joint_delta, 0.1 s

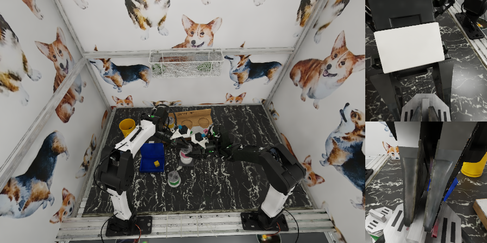R joints 33 103 52 27 -59 -21, 300 33 151, -2 98 -21, 100 2 1, 54. L joints -22 105 88 -62 59 77, 300 38 190, -21 -83 -52, -97 24 1, 8. Camera -119 58 878, 64 -1 -77, -3 -100 -1

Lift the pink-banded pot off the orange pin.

R503500500502494500488 L505536547407506602492
